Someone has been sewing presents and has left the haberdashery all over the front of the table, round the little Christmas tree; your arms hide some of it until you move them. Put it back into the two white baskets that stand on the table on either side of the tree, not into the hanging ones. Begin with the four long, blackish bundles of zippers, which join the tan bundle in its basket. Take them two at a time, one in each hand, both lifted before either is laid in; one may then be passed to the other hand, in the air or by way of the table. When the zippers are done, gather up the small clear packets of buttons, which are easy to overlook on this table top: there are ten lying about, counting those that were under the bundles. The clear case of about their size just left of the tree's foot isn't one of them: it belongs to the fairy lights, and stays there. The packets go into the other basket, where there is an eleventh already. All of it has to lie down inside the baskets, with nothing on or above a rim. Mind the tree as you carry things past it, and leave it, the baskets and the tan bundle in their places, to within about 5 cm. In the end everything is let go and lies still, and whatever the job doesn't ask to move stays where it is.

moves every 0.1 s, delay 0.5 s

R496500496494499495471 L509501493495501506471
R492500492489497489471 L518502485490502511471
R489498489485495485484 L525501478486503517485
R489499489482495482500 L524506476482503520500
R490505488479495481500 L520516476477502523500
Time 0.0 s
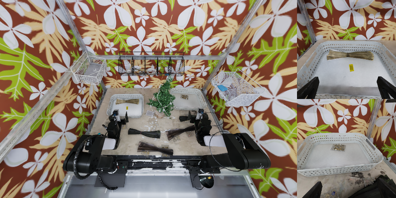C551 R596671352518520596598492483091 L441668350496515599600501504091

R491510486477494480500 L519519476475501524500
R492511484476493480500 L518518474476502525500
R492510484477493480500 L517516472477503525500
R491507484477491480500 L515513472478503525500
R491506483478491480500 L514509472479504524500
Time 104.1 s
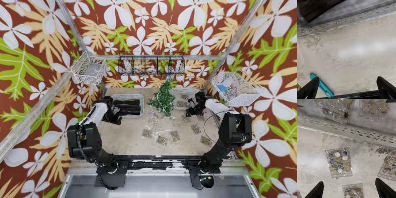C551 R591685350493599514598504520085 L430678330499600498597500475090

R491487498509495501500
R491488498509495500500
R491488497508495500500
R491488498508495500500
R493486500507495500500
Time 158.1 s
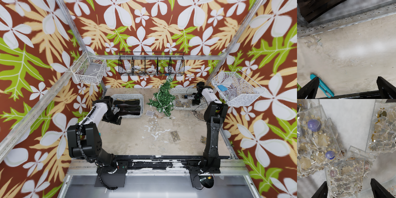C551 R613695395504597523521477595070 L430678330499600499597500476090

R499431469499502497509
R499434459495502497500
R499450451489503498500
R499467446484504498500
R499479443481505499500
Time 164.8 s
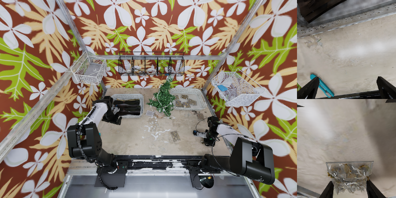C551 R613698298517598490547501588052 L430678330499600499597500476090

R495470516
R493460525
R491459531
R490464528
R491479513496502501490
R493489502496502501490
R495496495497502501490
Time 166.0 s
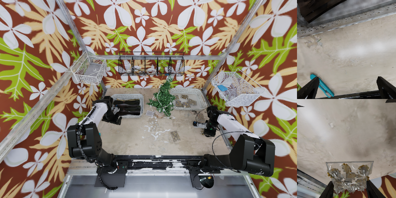C551 R611684311518598492545499589052 L430678330499600499597500476090

R499498503
R500499502
hold
hold
hold
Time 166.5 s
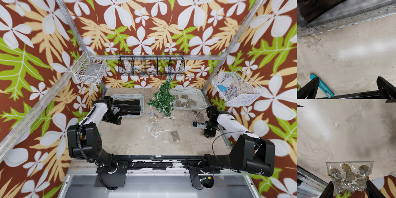C551 R610684310518598490546501589052 L430678330499600499597500476090

R492498512501503501490
R484497523502506501490
R477495533503509501490
R475495534503512502490
R474495533503515503490
R474496532503516503490
R473496531502516503490
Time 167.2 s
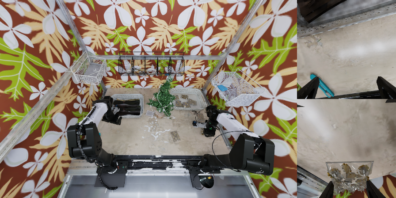C551 R609683312518598490547501588052 L430678330499600499597500476090

R473496531502516503490
R473496531502516504490
R473496531502516504490
R474496531501516504490
R474496531501516503490
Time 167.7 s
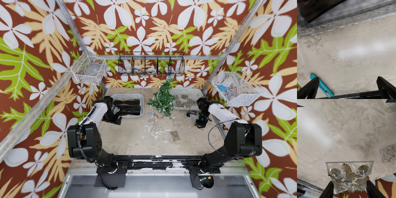C551 R600681328516598492556497583052 L430678330499600499597500476090

R476495532501518503490
R479495532501519504490
R484495534501521504490
R487496535500522504490
R493500535500523504490
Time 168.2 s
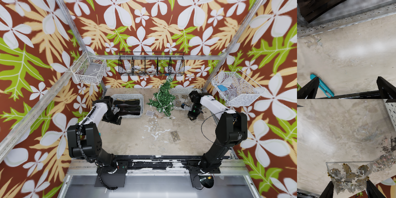C551 R589679343513599494569495572052 L430678330499600499597500476090

R498503535500524504490
R504504533502525504490
R508503534505525504490
R512502533509525505490
R515502535513525506490
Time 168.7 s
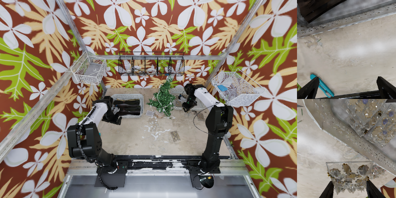C551 R582676361509600497583494555052 L430678330499600499597500476090

R514513535512524506490
R513523540512523507490
R509536533507517505490
R507542525502512504490
R504537517499507503490
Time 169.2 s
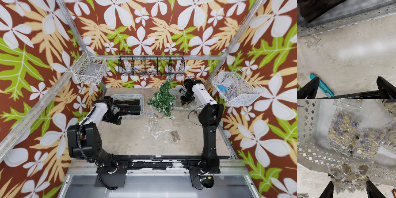C551 R582676375505600502595495530052 L430678330499600499597500476090

R503530512498504502490
R504517510500503502519
R504508507501502502519
R504506505501502502515
R505506505
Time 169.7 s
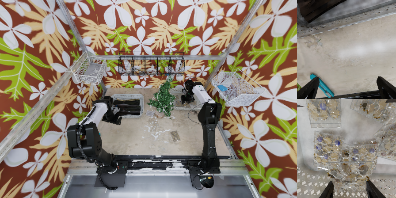C551 R586686383502600506600497509052 L430678330499600499597500476090

R505505505
R505506505
R505491504504502501500
R503475504508501501500
R498460494508499501516
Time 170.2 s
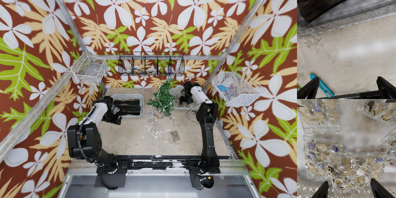C551 R585691385501600505600498507069 L430678330499600499597500476090

R494444484508497501516
R490441475507496502509
R486448468504495502500
R484465460502494502500
R482479457501493502500
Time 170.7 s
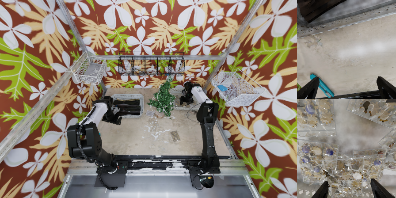C551 R587692385500600505600499505073 L430678330499600499597500476090

R479486456504493502500
R479485461509493502500
R480485465513493502500
R480485468515494502500
R481488470516495502500
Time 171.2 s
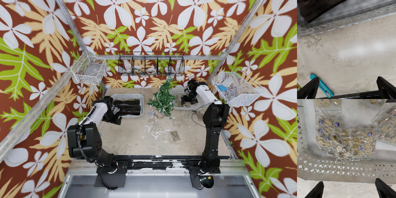C551 R585678373499600506600501506085 L430678330499600499597500476090

R481491470516495503500
R481493469515496503500
R481493469515497503500
R481494469515497503500
R482495468515497503500
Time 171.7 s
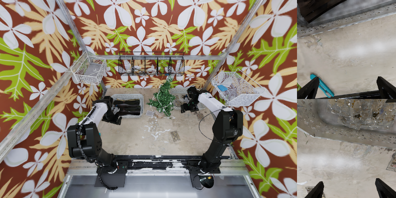C551 R579677353497600508599502513085 L430678330499600499597500476090

R482497468514498502500
R482498468514498502500
R480500469514498502500
R481503470514499502500
R480504471514500501500
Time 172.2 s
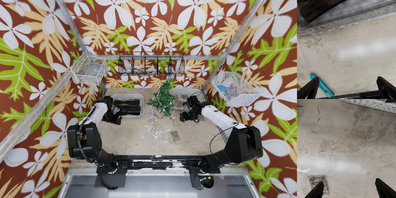C551 R573678336494598519598503518085 L430678330499600499597500476090

R480505472514501501500
R488502485511502501500
R491502488511504502500
R491501491511504502500
R489503486511502501500
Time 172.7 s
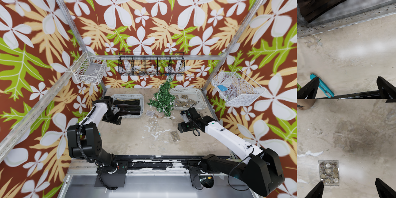C551 R564680319489595529597503525085 L430678330499600499597500476090

R493500492509503501500
R495499496509504501500
R497500497509504501500
R496500495509502502500
R497500496508502502500
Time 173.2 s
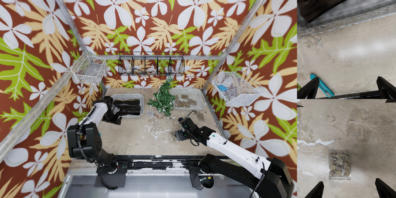C551 R558683309488592536596502528085 L430678330499600499597500476090

R497498498508502502500
R496499498507502501500
R497499498507502501500
R497499498507502501500
R500499500507502501500
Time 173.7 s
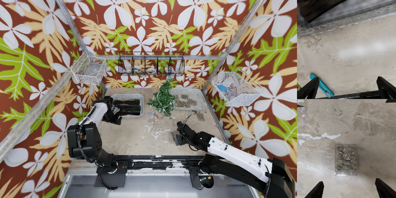C551 R555684304488591540596501528085 L430678330499600499597500476090

R501498502506502501500
R502498504506502502500
R501497504506501502500
R501497504506501501500
R501497504506501501500
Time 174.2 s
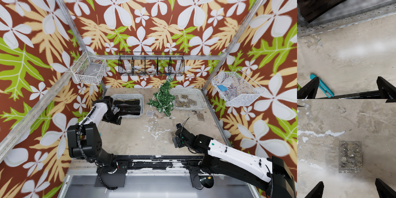C551 R553685302488590542596500528085 L430678330499600499597500476090

R500498504505500501500
R500499503503500501500
R500499502
hold
hold
